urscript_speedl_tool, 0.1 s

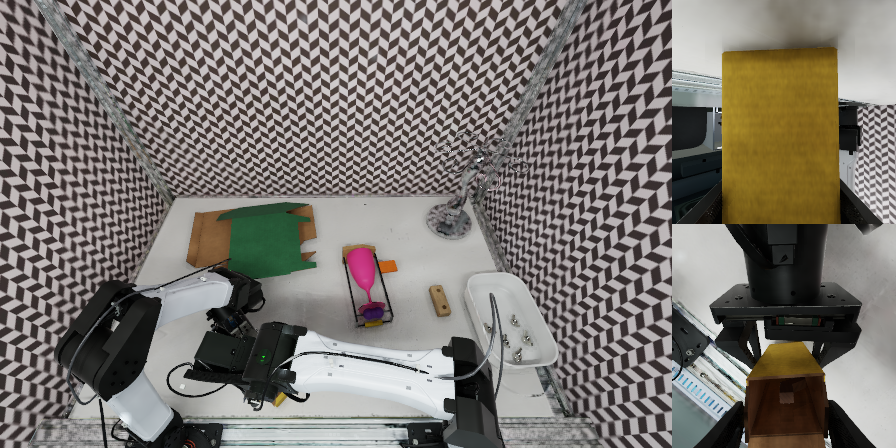R -139 631 150, -22 95 22, 72 1 69, 59. L -148 711 158, 62 45 -64, 72 0 69, 64. Camera 797, -1 77 64, 100 1 0

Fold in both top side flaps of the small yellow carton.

speedl(in_tool([0.000, 0.000, 0.000, 0.00, 0.00, 0.00]), a=5) # right
rq_move(125) # right
speedl(in_tool([0.000, 0.000, 0.000, 0.00, 0.00, 0.00]), a=5) # left
rq_move(94) # left
